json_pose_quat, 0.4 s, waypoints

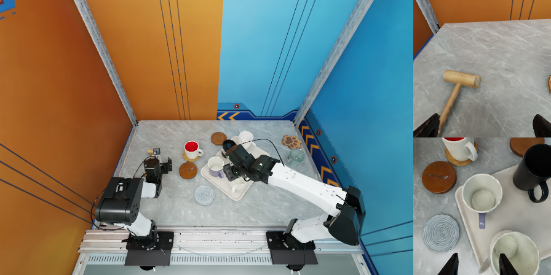R 257 -42 192, 48 30 -82, 47 -88 -4, 41. L 378 319 84, 91 13 -40, 10 -99 -9, 93. Camera -129 57 883, 64 0 -77, 0 -100 0
{"right": {"position": [0.257, -0.042, 0.192], "rotation": [0.093, -0.927, -0.227, -0.282], "gripper": 0.041}, "left": {"position": [0.378, 0.319, 0.084], "rotation": [0.067, -0.836, -0.019, -0.544], "gripper": 0.093}}

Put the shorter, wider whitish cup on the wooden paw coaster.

{"right": {"position": [0.222, -0.082, 0.146], "rotation": [0.046, -0.949, -0.211, -0.230]}}
